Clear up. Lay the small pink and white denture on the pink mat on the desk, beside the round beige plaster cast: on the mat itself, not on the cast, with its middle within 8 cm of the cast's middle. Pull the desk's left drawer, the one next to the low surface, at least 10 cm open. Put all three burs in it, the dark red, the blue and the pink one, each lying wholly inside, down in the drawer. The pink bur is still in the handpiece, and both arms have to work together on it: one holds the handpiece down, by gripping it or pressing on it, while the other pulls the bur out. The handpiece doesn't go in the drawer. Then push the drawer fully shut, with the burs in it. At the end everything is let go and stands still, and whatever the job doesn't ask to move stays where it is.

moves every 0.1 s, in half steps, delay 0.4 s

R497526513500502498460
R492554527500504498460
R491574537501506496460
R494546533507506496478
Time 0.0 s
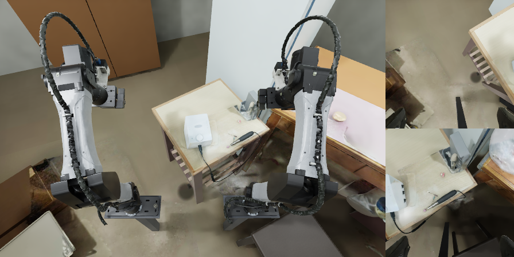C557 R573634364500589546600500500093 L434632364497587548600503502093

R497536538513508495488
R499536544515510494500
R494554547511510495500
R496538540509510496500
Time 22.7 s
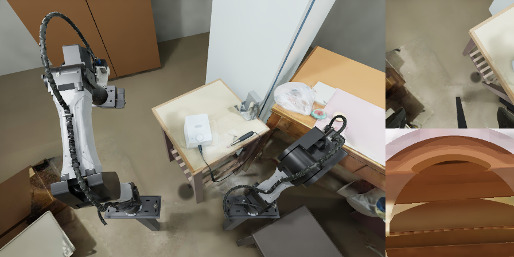C557 R639700357542574552577501436043 L434632364497587548600503502093

R513482511
R511484510
R508490506
R502496501500500500460
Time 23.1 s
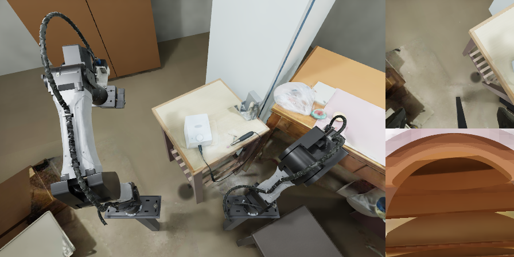C557 R639700357543573553577501436043 L434632364497587548600503502093

R500500500500500500460
R500500500498500500466
R500500500498500500466
R500500500498500500466
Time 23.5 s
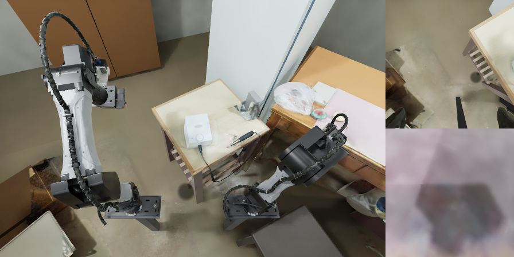C557 R641698359544572554577500436034 L434632364497587548600503502093

hold
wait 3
R491500490
R482500478
R462500456
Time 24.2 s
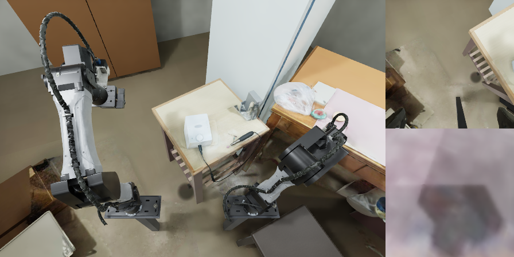C557 R641698359544572554577500436034 L434632364497587548600503502093

R443502432
R432502422
R432500422
R435500424
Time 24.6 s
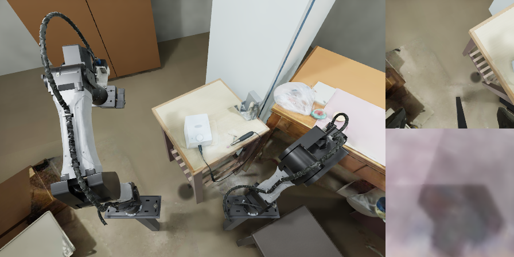C557 R640698358544572553577500436034 L434632364497587548600503502093

R436500428
R434500428
R437500432
R443500440
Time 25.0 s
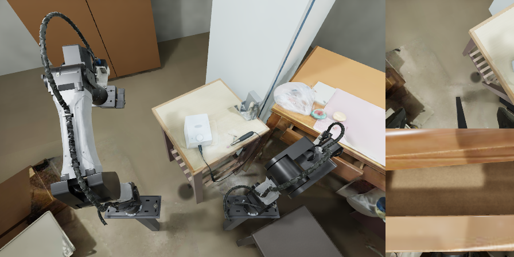C557 R631698346544572553577500436034 L434632364497587548600503502093

R450498449
R457498460
R462498466
R474498480506496499490
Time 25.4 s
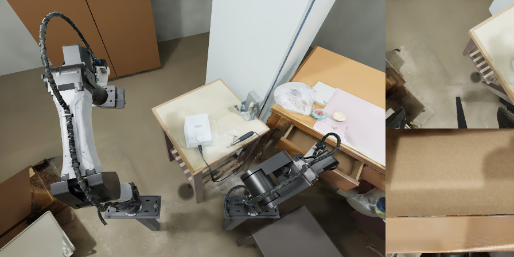C557 R623698336544573552577500436034 L434632364497587548600503502093

R478498485506496499490
R481498489506496499490
R481498489506496499490
R484498494506496499490
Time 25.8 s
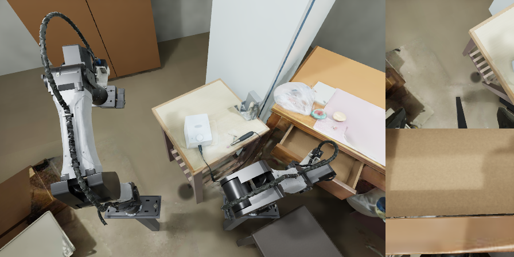C557 R617698329544574551576500435034 L434632364497587548600503502093

R484498494506496499490
R484498494506496499490
R481498490508496498490
R482498492508496498490
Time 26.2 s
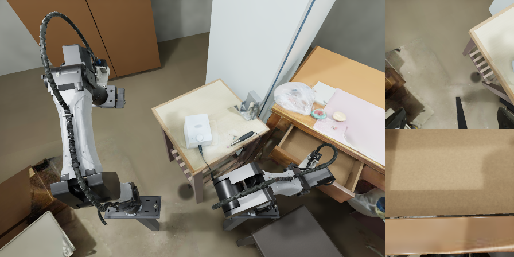C557 R615698326544574551576500435034 L434632364497587548600503502093

R487498497508496498490
R490498502508496498490
R493498506508496498514
R493498506508496498512
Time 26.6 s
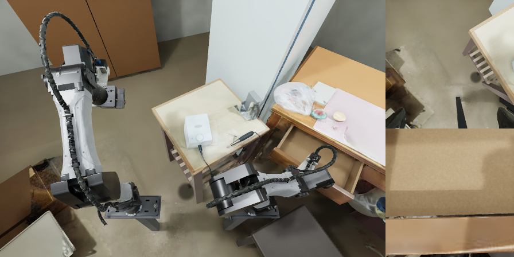C557 R613698324544574551576500435034 L434632364497587548600503502093

R493498506508496498511
R493500504506496499500
R493502504
R493504504
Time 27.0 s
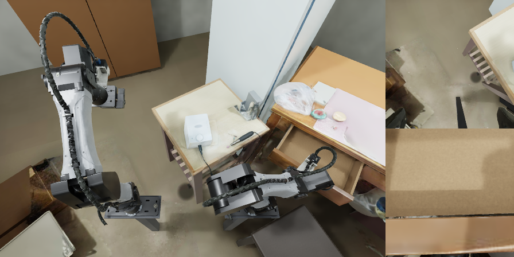C557 R613697324544573552576500435046 L434632364497587548600503502093

R495506503
R498506500
R500504498
hold
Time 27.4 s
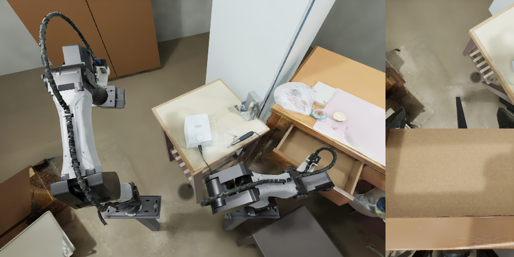C557 R612696324544572554577501436046 L434632364497587548600503502093

hold
R490470484500510515500
R480440472499518529500
R477406467500526539500
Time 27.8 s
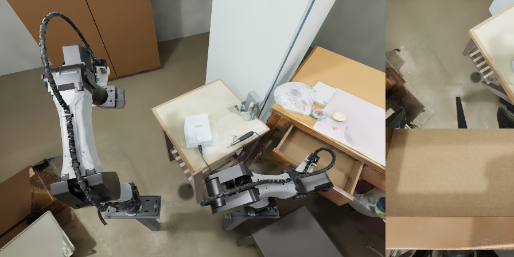C557 R612697325544571555578501437046 L434632364497587548600503502093

R472396470500528549500
R445434504500528558469
R424472532500530564469
R426500534498526556484
R432502526492536550500
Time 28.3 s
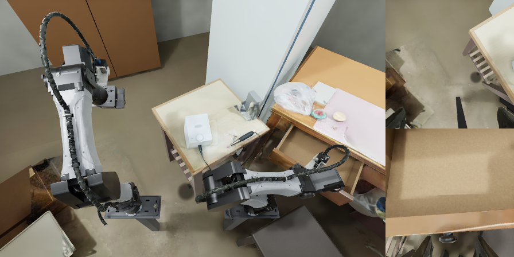C557 R614684321545573552572505431046 L434632364497587548600503502093

R442496525491544544500
R449494528491538535500
R453496527489544536500
R456496528487550536500
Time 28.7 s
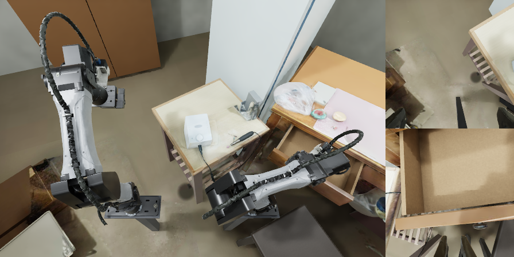C557 R604678328528582550563524426015 L434632364497587548600503502093

R461494526487544530500
R460494531487548530500
R460492531487550528500
R462492530488544524500
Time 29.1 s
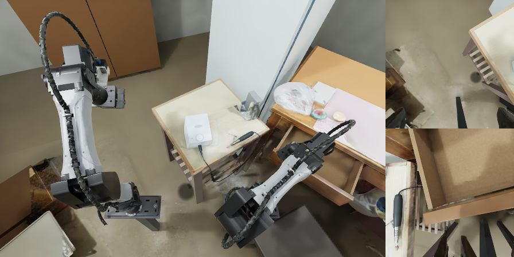C557 R595677335518586547554531421015 L434632364497587548600503502093

R461492533488546524500
R460494535486548526500
R465490532487542522500
R462494537485542522500
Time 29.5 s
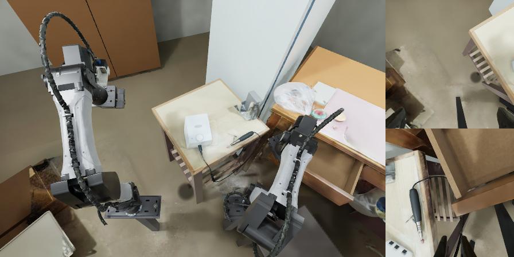C557 R586678343508591541538535414015 L434632364497587548600503502093

R457498540483544523500
R460498535484538519500
R460502537485540520500
R457504542483542521500
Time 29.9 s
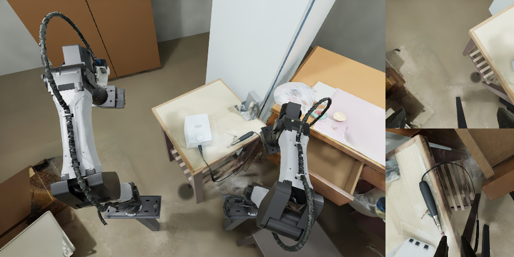C557 R578678351500594535520534408015 L434632364497587548600503502093

R459504542484536519500
R456510544485536520500
R454516547485540522500
R459514542486534518500
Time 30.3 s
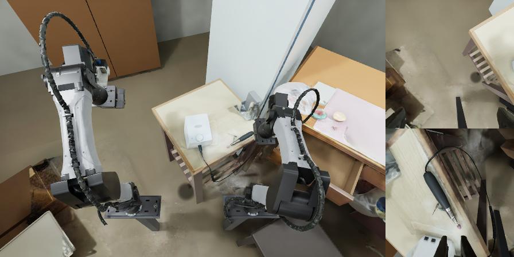C557 R570679358493596528503528404015 L434632364497587548600503502093

R460526543484534519500
R465530540484534519500
R467532540484532519500
R478520526487524512500
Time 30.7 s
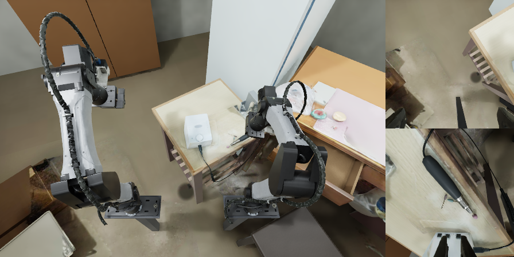C557 R562682365485596522486520403015 L434632364497587548600503502093

R485518520488520509500
R489518515489518507500
R492524510487518507500
R493524506487516505500
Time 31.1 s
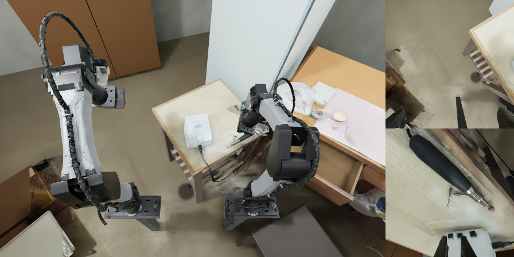C557 R555689372477596518471510405015 L434632364497587548600503502093

R495520503488512503500
R497520503488512503500
R496520501488510503500
R496520501488510503500
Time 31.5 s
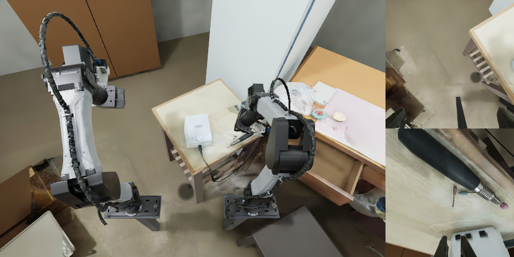C557 R554692375474595517465507407015 L434632364497587548600503502093

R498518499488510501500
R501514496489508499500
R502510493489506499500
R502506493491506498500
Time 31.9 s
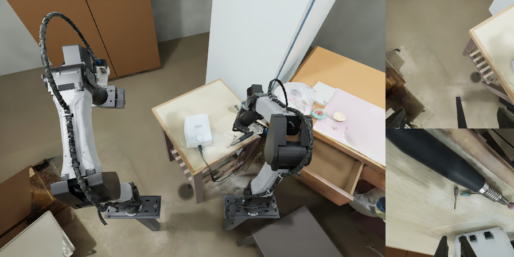C557 R553694376472595516461504408015 L434632364497587548600503502093

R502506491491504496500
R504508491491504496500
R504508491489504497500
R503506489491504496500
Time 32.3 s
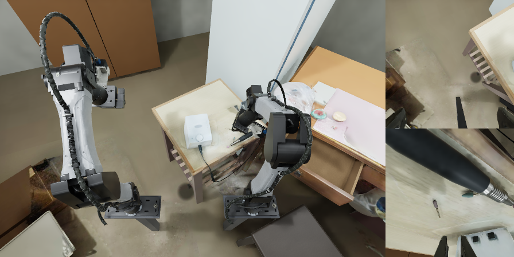C557 R552695377470594516459503409015 L434632364497587548600503502093

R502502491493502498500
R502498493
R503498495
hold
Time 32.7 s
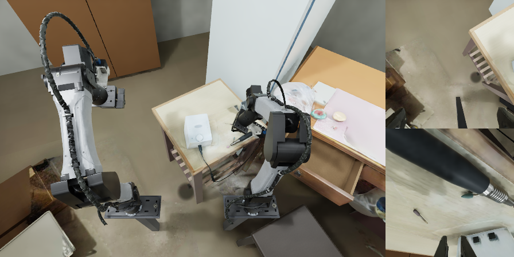C557 R552696377470594514458500409015 L434632364497587548600503502093

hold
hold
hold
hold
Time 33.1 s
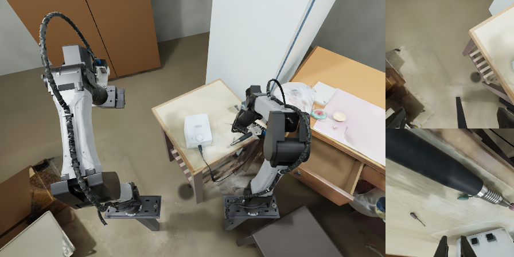C557 R553696376471595513457499410015 L434632364497587548600503502093

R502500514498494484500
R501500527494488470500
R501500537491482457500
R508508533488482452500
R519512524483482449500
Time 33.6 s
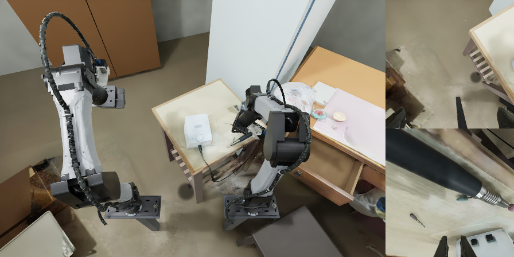C557 R553696376473595512458499409015 L434632364497587548600503502093

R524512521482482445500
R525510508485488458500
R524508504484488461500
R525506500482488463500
